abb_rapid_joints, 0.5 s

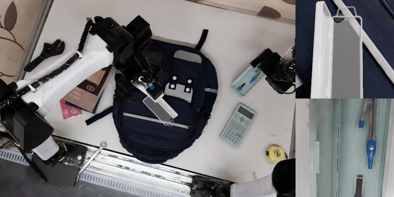R joints -5 114 98 -58 -1 27, 443 -338 119, 27 1 -96, -50 -85 -15, 92. L joints -30 113 99 -77 40 95, 270 29 162, -34 -54 -77, -84 55 -2, 89. Camera 154 1 749, 16 4 -99, 24 -97 0
T_ROB_R: MoveAbsJ [-5.3,114.4,97.9,-58.2,-1.2,26.8], vmax, fine, tool0;
T_ROB_R: g_MoveTo 92.2;
T_ROB_L: MoveAbsJ [-29.6,113.2,98.6,-77.4,40.0,94.7], vmax, fine, tool0;
T_ROB_L: g_MoveTo 88.8;

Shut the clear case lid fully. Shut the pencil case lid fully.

T_ROB_R: MoveAbsJ [-4.7,121.8,95.2,-51.3,0.4,28.4], vmax, fine, tool0;
T_ROB_R: g_MoveTo 92.7;
T_ROB_L: MoveAbsJ [-36.7,100.8,72.5,-40.6,40.7,86.5], vmax, fine, tool0;
T_ROB_L: g_MoveTo 89.5;
